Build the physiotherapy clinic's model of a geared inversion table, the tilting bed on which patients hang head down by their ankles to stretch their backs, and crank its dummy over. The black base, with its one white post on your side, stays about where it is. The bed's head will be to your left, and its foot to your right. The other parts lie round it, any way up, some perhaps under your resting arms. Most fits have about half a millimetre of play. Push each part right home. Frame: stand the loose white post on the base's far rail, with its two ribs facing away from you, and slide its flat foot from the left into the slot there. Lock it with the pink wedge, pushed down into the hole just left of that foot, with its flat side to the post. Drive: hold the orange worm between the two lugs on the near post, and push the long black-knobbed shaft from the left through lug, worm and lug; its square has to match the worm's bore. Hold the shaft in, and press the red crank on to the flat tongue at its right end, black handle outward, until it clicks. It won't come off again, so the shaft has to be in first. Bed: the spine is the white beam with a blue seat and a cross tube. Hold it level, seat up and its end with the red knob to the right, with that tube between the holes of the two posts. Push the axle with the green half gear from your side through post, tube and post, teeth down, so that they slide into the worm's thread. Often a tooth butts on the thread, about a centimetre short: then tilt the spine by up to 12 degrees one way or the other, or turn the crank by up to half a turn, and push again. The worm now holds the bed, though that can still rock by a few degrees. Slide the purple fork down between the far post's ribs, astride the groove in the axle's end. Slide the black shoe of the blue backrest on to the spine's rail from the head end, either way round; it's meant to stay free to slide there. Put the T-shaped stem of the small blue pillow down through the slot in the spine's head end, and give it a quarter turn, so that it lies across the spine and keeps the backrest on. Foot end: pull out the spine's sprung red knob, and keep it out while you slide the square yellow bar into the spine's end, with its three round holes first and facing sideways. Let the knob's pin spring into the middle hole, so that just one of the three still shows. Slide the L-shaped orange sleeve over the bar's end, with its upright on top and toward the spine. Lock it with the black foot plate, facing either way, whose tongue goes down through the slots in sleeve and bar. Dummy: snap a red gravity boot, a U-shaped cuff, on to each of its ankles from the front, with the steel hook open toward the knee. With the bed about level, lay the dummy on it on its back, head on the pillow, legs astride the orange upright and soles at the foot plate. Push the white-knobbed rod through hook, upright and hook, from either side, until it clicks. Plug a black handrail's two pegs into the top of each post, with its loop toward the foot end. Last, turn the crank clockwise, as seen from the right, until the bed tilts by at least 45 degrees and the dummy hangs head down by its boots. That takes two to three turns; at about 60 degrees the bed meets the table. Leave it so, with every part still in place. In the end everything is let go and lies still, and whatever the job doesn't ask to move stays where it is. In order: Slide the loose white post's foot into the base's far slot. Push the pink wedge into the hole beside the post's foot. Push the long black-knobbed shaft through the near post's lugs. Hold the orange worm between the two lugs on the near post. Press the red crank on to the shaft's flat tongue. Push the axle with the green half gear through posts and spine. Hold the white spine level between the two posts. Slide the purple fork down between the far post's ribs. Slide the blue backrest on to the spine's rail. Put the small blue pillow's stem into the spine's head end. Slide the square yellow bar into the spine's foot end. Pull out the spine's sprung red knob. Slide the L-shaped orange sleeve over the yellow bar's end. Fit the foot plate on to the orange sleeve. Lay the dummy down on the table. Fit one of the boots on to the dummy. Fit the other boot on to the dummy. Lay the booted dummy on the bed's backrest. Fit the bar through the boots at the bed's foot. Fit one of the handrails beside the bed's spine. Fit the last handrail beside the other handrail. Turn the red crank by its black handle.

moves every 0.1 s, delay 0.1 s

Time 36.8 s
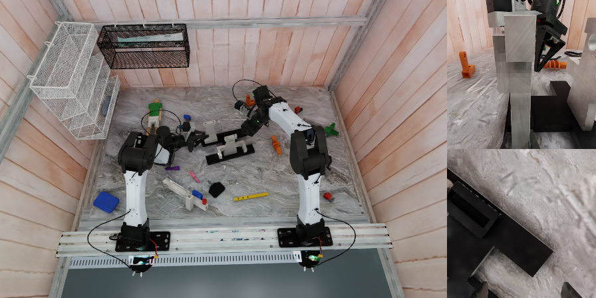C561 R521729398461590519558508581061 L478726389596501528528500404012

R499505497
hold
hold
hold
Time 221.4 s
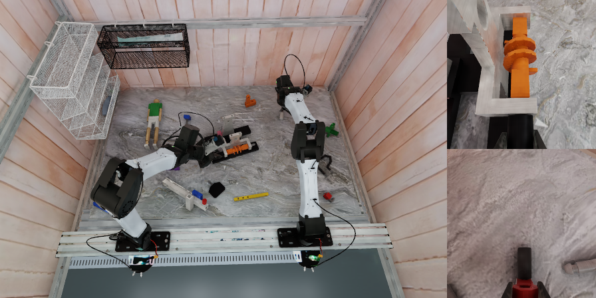C561 R585735429553578534558496418019 L492724362572564526531504405020

R492456478511503505490
R494460478513504506490
R493466479514504506490
R491471476513504506490
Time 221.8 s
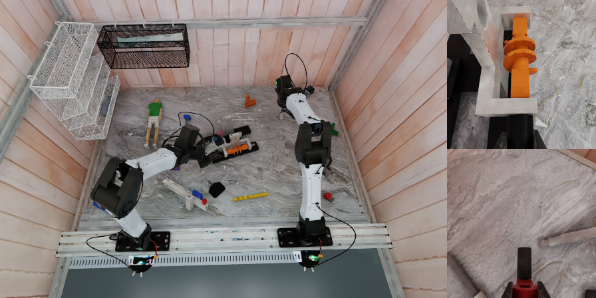C561 R584727419552578535556500417019 L492724362572564526531504405020

R490473472513504504490
R489473469513505503490
R483477463512505502490
R479481459511506501490
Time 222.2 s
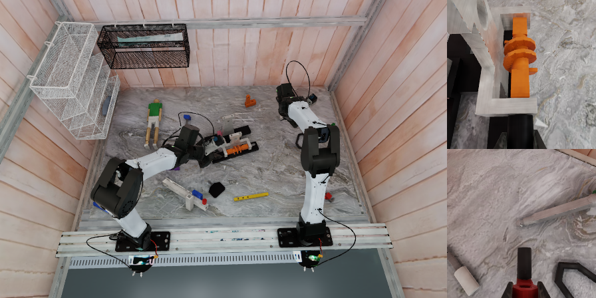C561 R581725407551578537553506415019 L492724362572564526531504405020

R467492461504508498490
R457501465497510494490
R459508465493515492490
R467515460490519491490
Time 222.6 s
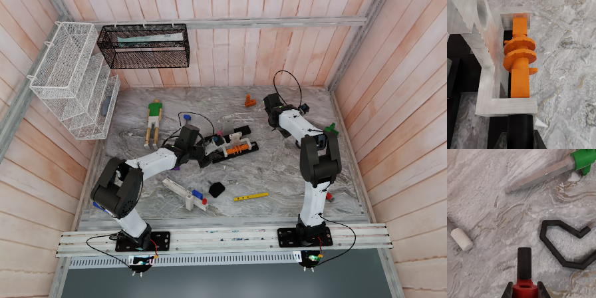C561 R569724396552577536550507414019 L492724362572564526531504405020

R487519450490523492490
R502518441490525493490
R511505447495523495490
R512497454498520496490
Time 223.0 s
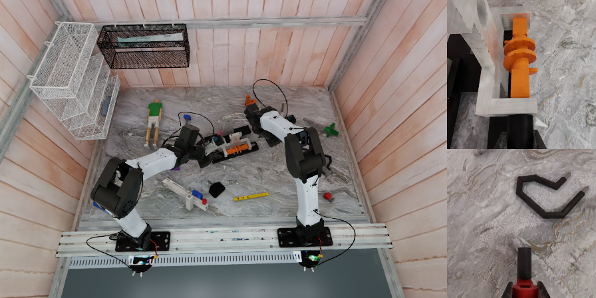C561 R560732384560577520534498406019 L492724362572564526531504405020

R509495473501514498490
R504493490504508500490
R501491497503504500490
R501491497502502500490
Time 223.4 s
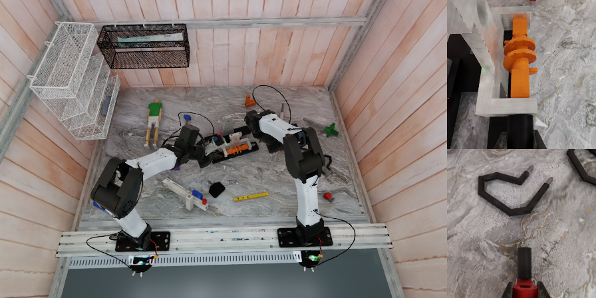C561 R562734378563576512522498402019 L492724362572564526531504405020

R501491497
R501491496
R502491496
R502491496
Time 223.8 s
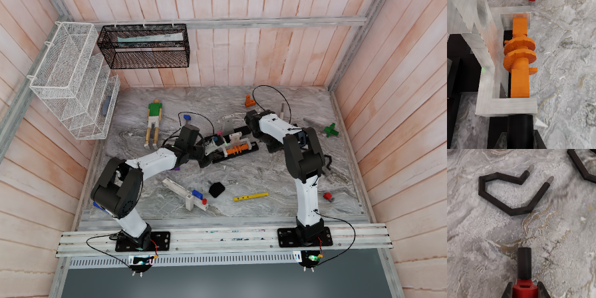C561 R562734378563576513521499402019 L492724362572564526531504405020

R502491496
R502490496
R502490495
R502491495
R502491495
R502491495
R502491495
R503490493
R504489492499502499490
R502496496499500499490
R500505500500499500490
R500506501
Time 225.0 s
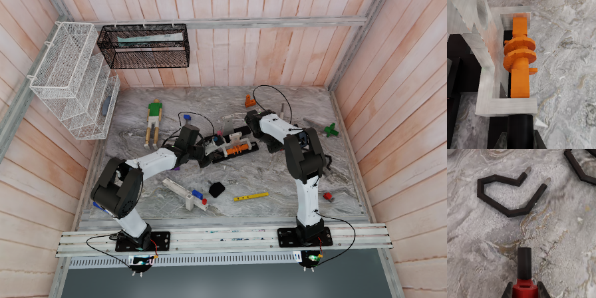C561 R563733377563576513520500402019 L492724362572564526531504405020

R500506501
R500504501
R500504500
R500505499
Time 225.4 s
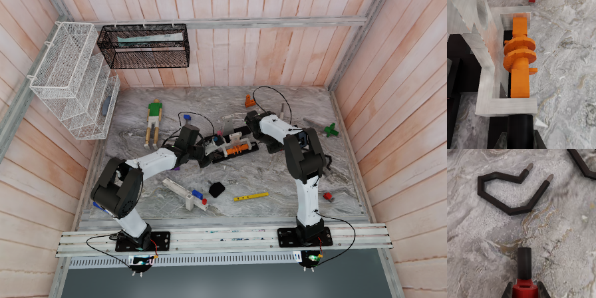C561 R562734378563577514520501402019 L492724362572564526531504405020

R500505499
R501505499
R501504499498499499490
R501504499497499499490
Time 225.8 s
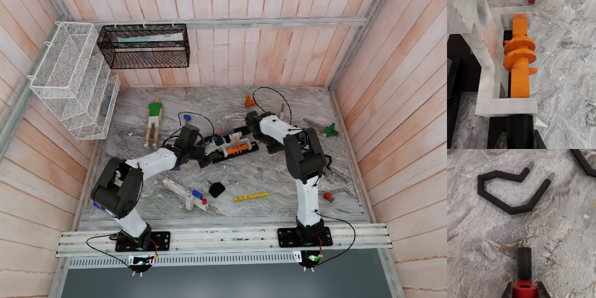C561 R562735378563577514520502402019 L492724362572564526531504405020

R501503499497499498490
R501503499497499498490
R501503499497499499490
R501503499497499499490
R501503499497499499490
R501503499497499498490
R501503499497499498490
R501503499497499499490
R501503499497499499490
R501503499497499499490
R501505498497499498490
R501507498496499497490
R501506498496499498490
R502505498496499498490
R501501499498499499490
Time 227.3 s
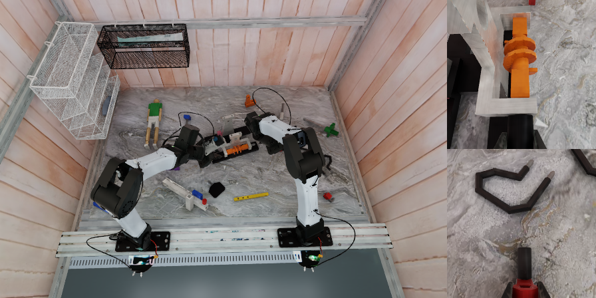C561 R562736378563577513520501402020 L492724362572564526531504405020

R500500500499500499490
hold
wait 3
R500500499499500499514
R500501499499500499508
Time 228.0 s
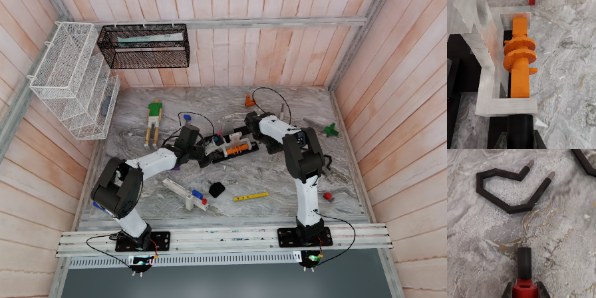C561 R562736378563576513520500402020 L492724362572564526531504405020

R501501499500500500507
hold
hold
hold
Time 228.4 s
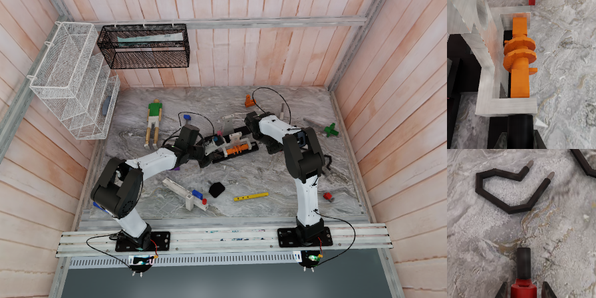C561 R562736378563576513520500402028 L492724362572564526531504405020

hold
R502498499500500504500
R504495499499501508500
R502495499498501515500
R500493501498500521500
R498492502499500524500
R494493503499498526500
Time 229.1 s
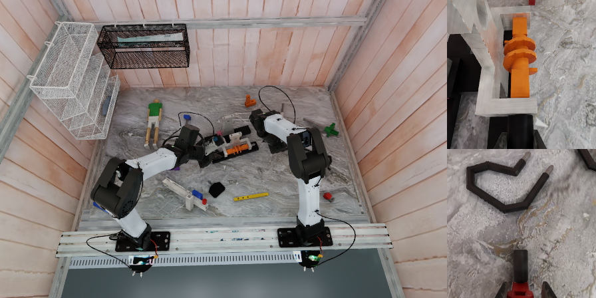C561 R564736377554583509519499402028 L492724362572564526531504405020

R491496502498497527500
R489497502498497528500
R488494505499497528500
R488491508500496528500
